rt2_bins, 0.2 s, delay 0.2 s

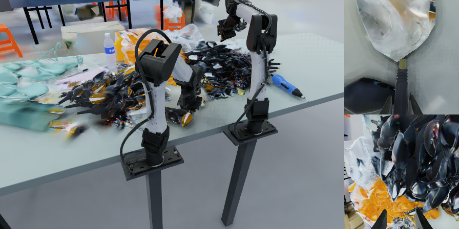R 495 -341 256, 64 -9 -76, -77 -4 -64, 34. L 211 -28 29, 29 -28 -91, -69 -73 0, 20. Camera -594 414 678, 74 -32 -59, -39 -92 1

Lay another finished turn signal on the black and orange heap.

0 124 128 130 128 128 128 159 128 127 129 128 128 128 255
